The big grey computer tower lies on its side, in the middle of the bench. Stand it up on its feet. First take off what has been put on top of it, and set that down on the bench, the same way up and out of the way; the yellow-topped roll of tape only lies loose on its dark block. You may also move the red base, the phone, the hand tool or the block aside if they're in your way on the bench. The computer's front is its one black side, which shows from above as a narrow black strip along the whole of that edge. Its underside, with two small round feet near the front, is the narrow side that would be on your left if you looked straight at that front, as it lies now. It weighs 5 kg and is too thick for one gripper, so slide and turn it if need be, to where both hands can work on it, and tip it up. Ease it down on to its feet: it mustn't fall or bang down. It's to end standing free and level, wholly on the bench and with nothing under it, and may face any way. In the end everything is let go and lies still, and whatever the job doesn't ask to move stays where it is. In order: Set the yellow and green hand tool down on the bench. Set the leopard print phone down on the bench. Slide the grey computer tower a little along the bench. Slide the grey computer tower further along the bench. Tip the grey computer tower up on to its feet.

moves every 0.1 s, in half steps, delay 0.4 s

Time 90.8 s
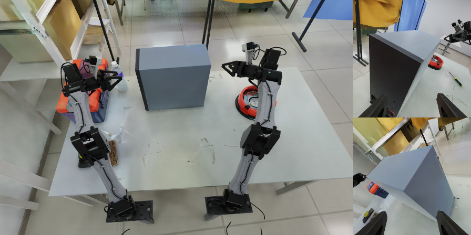C557 R557652420426526562565553555068 L432657412586511550551470419067

R504498508 L496502505
R504500508 L498504506
R504504508 L499504504
R504504508 L499504504
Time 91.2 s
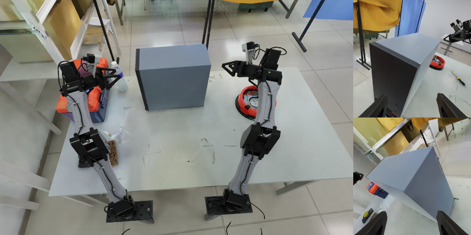C557 R557651420426525562565552556068 L432653411585510551552476418067

R504504508 L499506504
R503504509 L499506504
R503504509 L498506506
R504504508 L496508505
